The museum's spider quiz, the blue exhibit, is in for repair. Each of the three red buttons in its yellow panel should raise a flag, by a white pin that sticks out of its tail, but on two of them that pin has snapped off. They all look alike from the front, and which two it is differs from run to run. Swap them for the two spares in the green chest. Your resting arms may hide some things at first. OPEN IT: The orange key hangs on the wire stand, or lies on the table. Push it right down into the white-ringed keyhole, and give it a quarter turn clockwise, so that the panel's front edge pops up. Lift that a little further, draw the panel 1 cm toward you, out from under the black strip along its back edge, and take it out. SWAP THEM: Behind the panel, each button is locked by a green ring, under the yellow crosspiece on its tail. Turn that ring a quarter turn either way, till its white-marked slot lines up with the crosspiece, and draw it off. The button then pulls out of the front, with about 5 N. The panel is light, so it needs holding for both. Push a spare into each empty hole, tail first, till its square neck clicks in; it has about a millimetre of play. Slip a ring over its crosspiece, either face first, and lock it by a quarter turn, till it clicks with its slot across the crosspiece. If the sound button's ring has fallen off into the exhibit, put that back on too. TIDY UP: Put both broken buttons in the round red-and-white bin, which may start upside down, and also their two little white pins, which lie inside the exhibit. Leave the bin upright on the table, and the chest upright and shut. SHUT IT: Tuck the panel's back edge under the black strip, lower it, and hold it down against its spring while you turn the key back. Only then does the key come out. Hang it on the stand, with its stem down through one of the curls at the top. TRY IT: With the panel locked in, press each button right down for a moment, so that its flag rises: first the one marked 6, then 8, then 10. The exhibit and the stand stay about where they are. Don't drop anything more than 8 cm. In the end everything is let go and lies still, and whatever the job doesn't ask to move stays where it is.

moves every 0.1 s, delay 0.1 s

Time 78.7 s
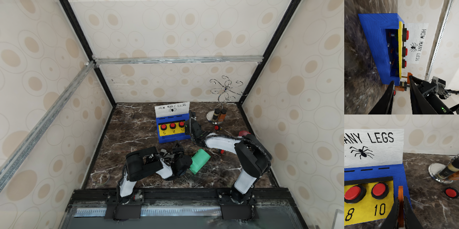C549 R530685389499551586600497503009 L505694359492512599497401512029

R503503496497492504492
R503503496497488504492
R502503496497488503492
R501503496496490502492
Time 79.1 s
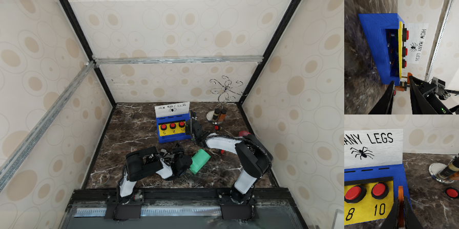C549 R530685389496551586600500505009 L505694359492512599497401512029

R501503496496492501492
R501503496497494501492
R501503496497494501492
R501503496497494501492
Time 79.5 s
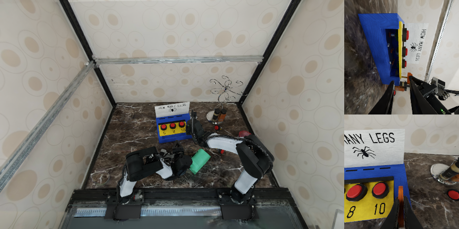C549 R530685389493551586600500508008 L505694359492512599497401512029

R502503496497494501492
R502503496497494501492
R501503496497495501492
R502503496497495501492
R502503496497495501492
R502503496497495501492
R501503496497495500492
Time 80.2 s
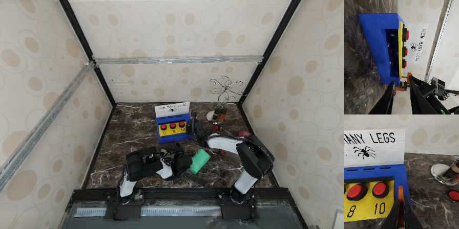C549 R530685389492551586600500509008 L505694359492512599497401512029

R501503496497496500492
R501503496497496500492
R501503495497496500492 L502502510500502500500
R501503496497496500492 L504504521501503500500
R501504496497496500492 L507506534501504500500
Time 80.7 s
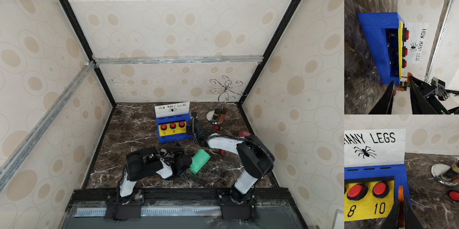C549 R530685389492551586600500509008 L505694359492512599497401512029

R501504495497496500492 L511504541502506499500
R501503496497496500492 L514499532503506498500
R501503496497496500492 L514497528503507498500
R501503496497496500492 L513497524502506499500
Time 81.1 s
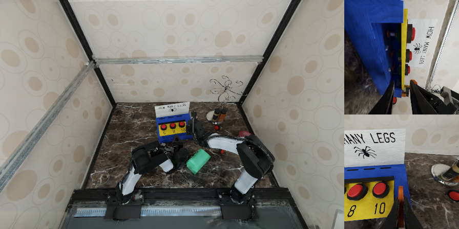C549 R530685389492551586600500509009 L505698372493512599498401512029

R501503495497496500492 L511497522502505499500
R501503495497496500492 L507498521502504499500
R501503495497496500492 L506499518501503500500
R501504496497496500492 L506499515501503500500
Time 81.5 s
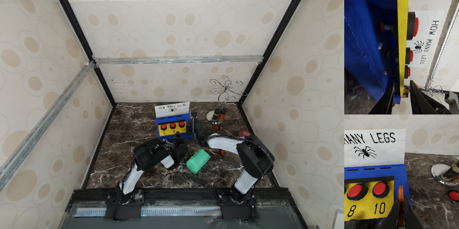C549 R530685389492551586600501510009 L507698378497511599498401511029

R501503495497497500492 L505498513
R501503495498498500492 L504499509
R500502496 L504500508
R500502496 L504499509
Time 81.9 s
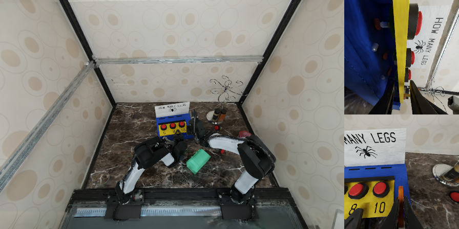C549 R531685389489551585599502512009 L507698382498511599498401511029

R500502497 L504499510
R500502497 L503499511
R500502497 L503500508
R500502497 L503500505
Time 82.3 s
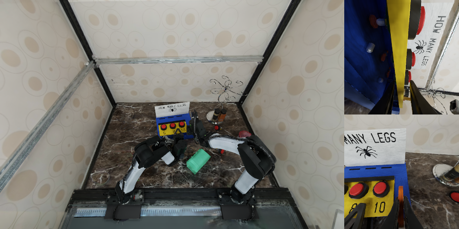C549 R531685389489551585599502512009 L508698384498511599498401511029

R500502497 L503500502
R500502497 L503500501
R500502497 L503500501
R500502497 L502500501
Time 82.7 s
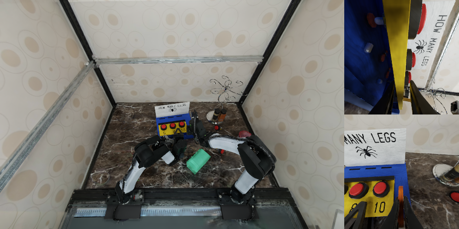C549 R531685389489551585599502512009 L508698385498511599498401510029

R500502497
R501502498
R501502498
R501502498
R501502498
R501502498
R502502498
R502502498 L500499500500500499470
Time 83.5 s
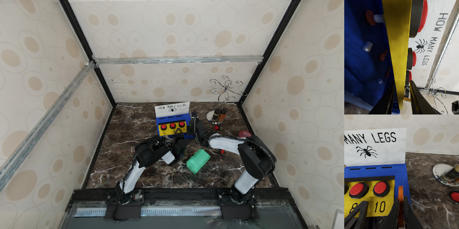C549 R531685389488551585599502512009 L508698385499511599498401510029

R501502498 L500499501500500499470
R501502498 L500500500500500499489
R501502499 L500500500500500499493
R502502499 L500500500500500500493
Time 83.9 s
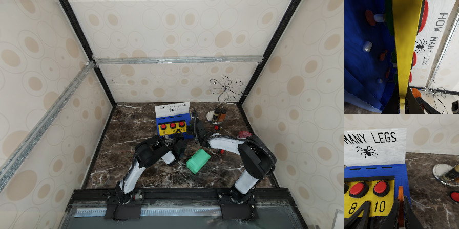C549 R531685389488551585599502512009 L509698385499510599498401510007

R501502499 L500500500500500500493
R501502499
R501502499
R501502499
R501502499
R501502499
R502502499
R501502499
R501502499
R501502499
R502502499
R502502499
R502502499
R501502499
R501502499 L501500498
R501502499 L503500495
R501502499 L504500493
R501502499 L504500491
R501502499 L502500490
R501502499 L502500490
R501502499 L501500491
R501502499 L501500492
R501502499 L501500492
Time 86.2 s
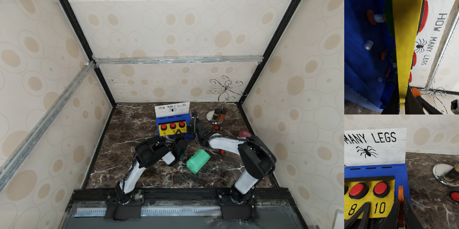C549 R531685389488552585599502512009 L509698385499510599498401510007

R502502499 L501500492
R502502499 L501500492
R502502499 L501500493
R501502499 L501500494
R501502499 L500501497
R501502499
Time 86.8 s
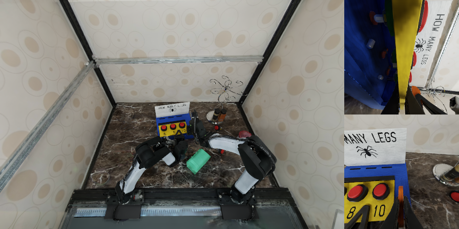C549 R531685389488552585599502512009 L509698383498510600498400510007

R501502499
R502502499
R502502499
R502502500499500499522
R501502500499500499522
R499500501500500500517
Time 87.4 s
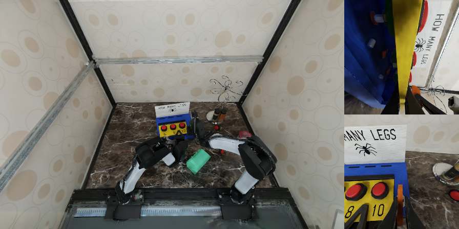C549 R531686388489553584599501512013 L509698383498510600498400510007

R489478514508500506500
R485469520512500509500
R485469521513500510500
R485464517512500509500
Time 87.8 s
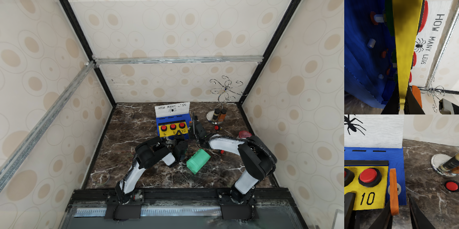C549 R534693384493562578599494513029 L509698383498510599498401510007

R485463511511499508500
R492460506509499507500
R498458502507498506500
R504458502507494505500
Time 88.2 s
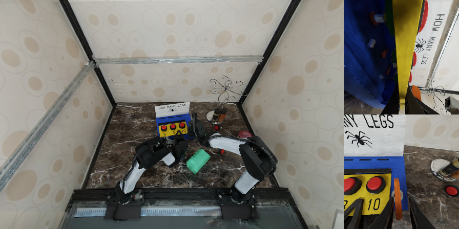C549 R533688386492559580599497512029 L509698383498510599498401510007

R507462504506489505500
R509473505505485505500
R508483504504483504500
R499491500503485504500
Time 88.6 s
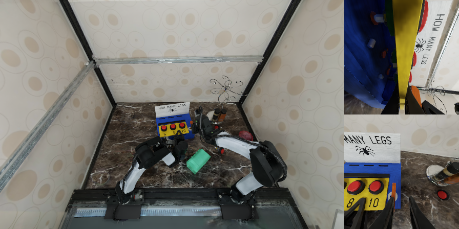C549 R538679387487556581598498518029 L509698383498510599498401510007

R492493498504488504500
R488491498504491505500 L498498502497500499492
R489489499505494505500 L497496503495499499492
R491487500506495505500 L497492502491499498492
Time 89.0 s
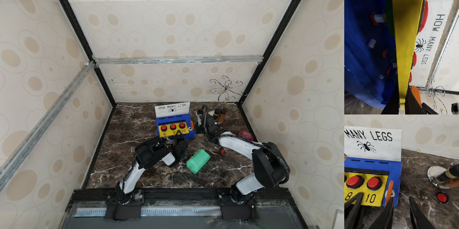C549 R540680387481558579597497526029 L509698383498511599498401511007

R492487501506496505500 L499489501488500498492
R493487502506497505500 L500486501487499498492
R495488503505498504500 L501484501487499498492
R497492503503499503500 L500479500490498499492
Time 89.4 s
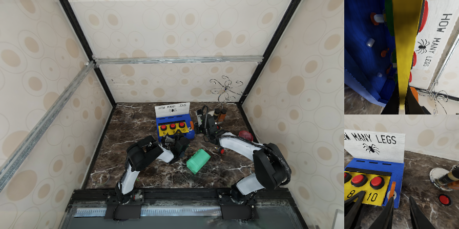C549 R538679386476556580596499529029 L509695383500524597496403524007

R499496501 L500474500492498499492
L501468499496498500492
L501465500
L502463503502498500492
